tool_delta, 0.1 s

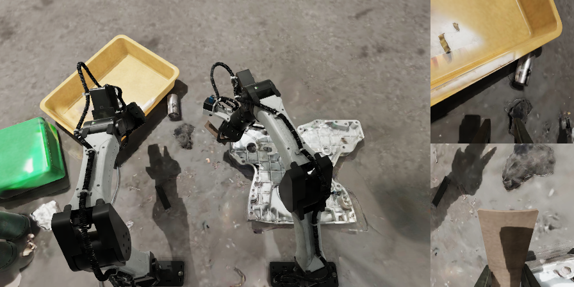R 21 758 340, -51 85 -12, 37 35 86, 28. L -246 725 396, 11 79 60, 83 -41 39, 23. Camera 885, 0 92 38, 100 0 0

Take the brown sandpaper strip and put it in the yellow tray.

R532477510510514504472 L478534468485508511500
